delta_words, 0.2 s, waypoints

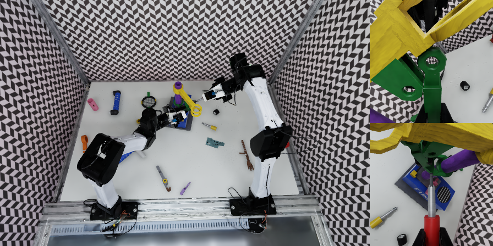R 119 689 529, -67 73 13, -42 -51 75, 15. L 18 736 489, 85 0 53, 41 63 -66, 14. Camera 943, 2 87 49, 100 -2 0

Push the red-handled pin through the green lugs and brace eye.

R right 0 tipaway 0 close 15 L left 1 down 4 near 3 tipnear 1 close 14
